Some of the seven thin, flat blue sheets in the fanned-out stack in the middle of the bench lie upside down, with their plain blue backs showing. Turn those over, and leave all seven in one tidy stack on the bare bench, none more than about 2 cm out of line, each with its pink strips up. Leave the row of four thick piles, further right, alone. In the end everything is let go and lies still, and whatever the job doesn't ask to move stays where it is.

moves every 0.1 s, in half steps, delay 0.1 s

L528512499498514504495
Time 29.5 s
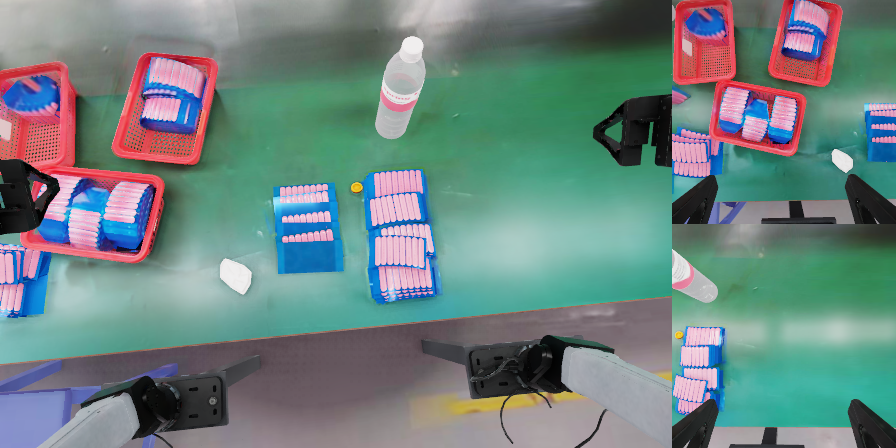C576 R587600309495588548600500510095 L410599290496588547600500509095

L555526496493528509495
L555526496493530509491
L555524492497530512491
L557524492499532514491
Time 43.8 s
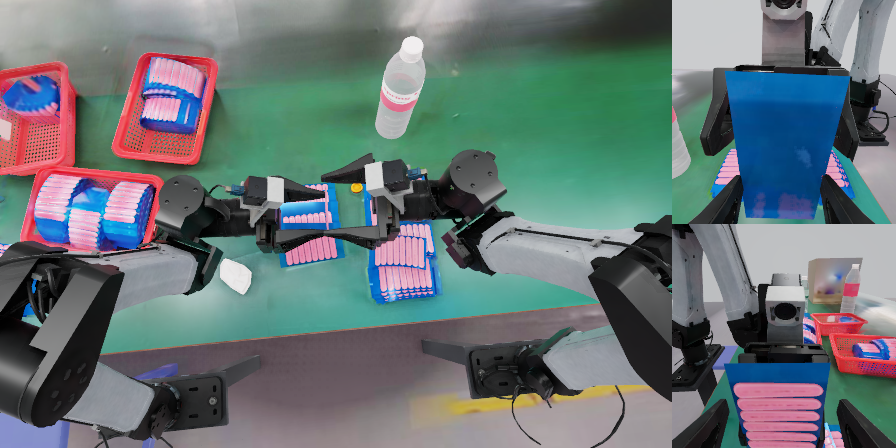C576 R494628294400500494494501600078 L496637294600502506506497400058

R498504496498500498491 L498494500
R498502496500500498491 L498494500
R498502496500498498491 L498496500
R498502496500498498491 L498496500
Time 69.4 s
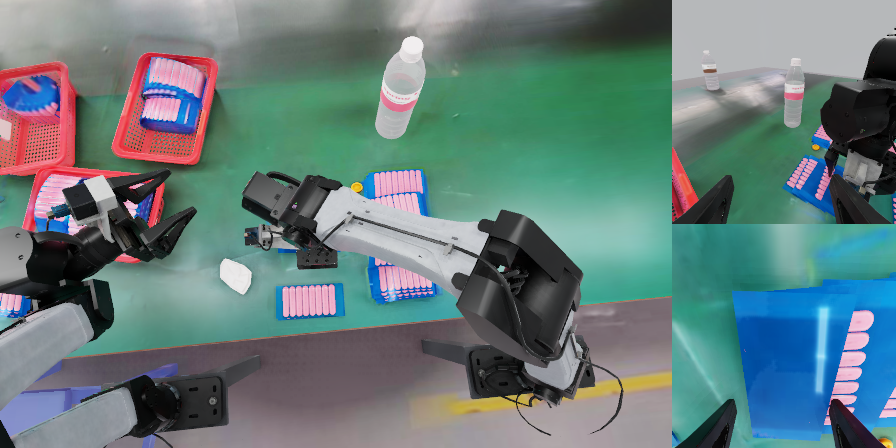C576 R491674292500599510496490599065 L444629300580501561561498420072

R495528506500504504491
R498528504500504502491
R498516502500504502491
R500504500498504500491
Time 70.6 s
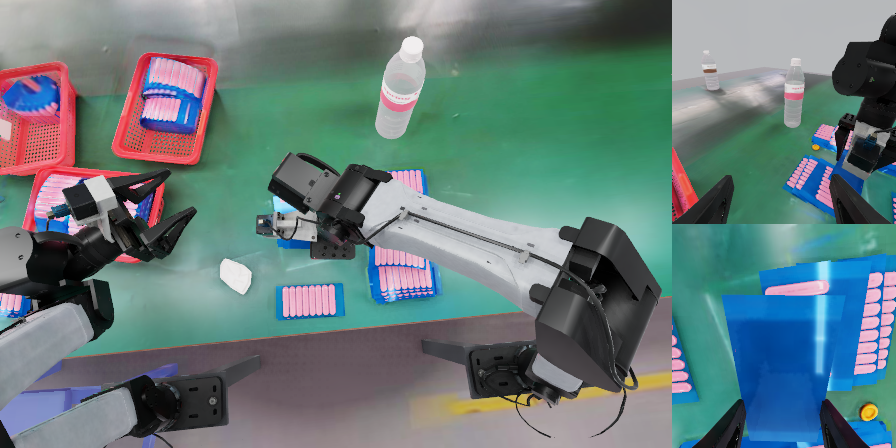C576 R495662292480598508501492600054 L444629300580501561561498420072

R478424500495490568500 L516500498500508500509
R478420502497490570500 L535500496500518500509
R477418504499490570500 L553498492500526500505
R477416504498488572500 L566496489502532500500
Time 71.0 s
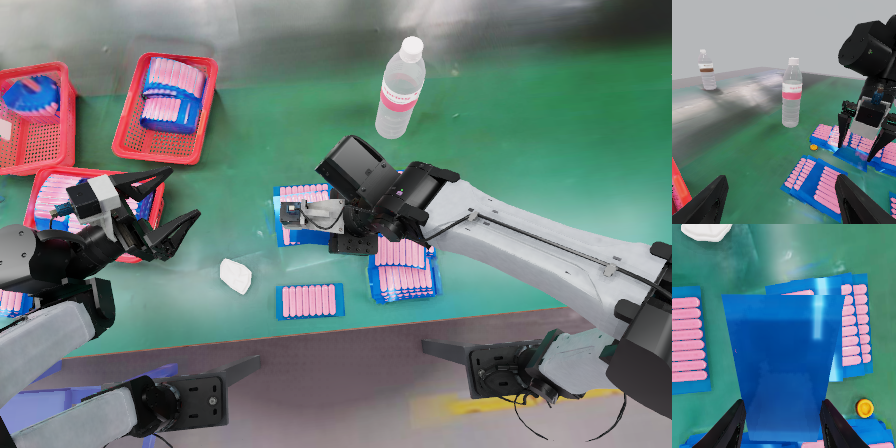C576 R498656292455589504502496600054 L447629300583501556556497417080

R477418504500488572500 L570496483502534500500
R478418502500486572500 L572498484502532500500
R478418500502486573500 L576496482502532500500
R478416502502486575500 L580494482502532500500
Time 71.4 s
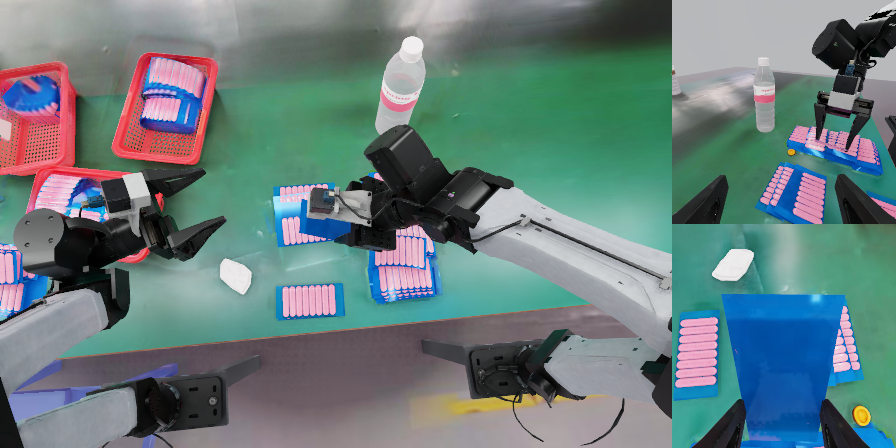C576 R500651293433574501502500600054 L459629298591501541541497409080

R478416502504486575500 L582494485502532500500
R478416502504488575500 L582496485500530500500
R476416499504488575500 L582498487500530500500
R478414500504488575500 L582500489498528500500
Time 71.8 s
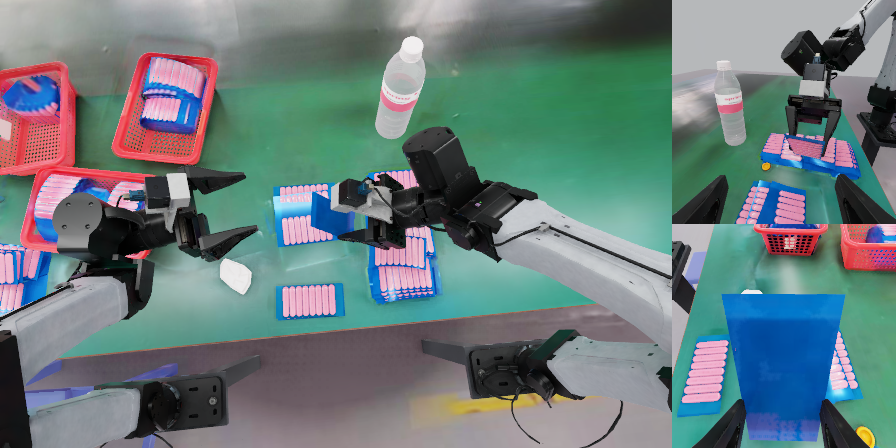C576 R500649294415553499501504600054 L473628295597501524524499403080

R478418502508488561500 L555500494498518500500
R478424502508488555500 L551502497498516500500
R478436500507488551500 L546502499498514500500
R484448496503490547500 L550500501498516500500
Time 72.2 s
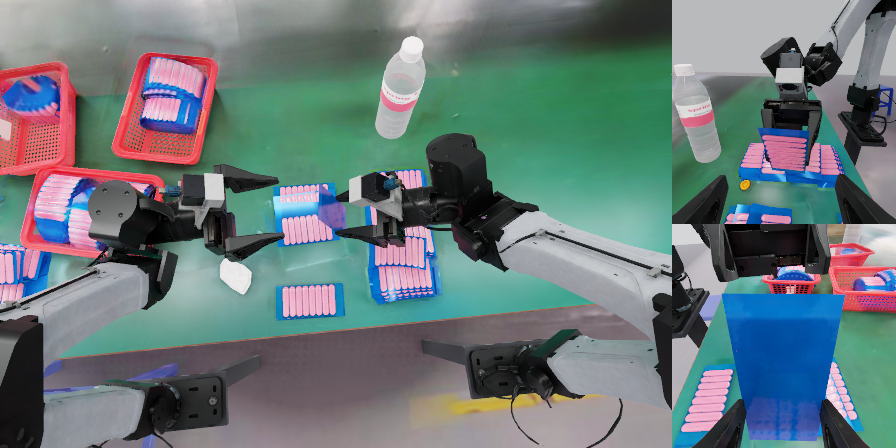C576 R499643294405531498499504600054 L482629294599501513513499401080

R488452497504492537500 L538500498498512500500
R488446499508492535500 L530500501498506500500
R488446499509492533500 L526502503
R490458497507492529500 L528502503
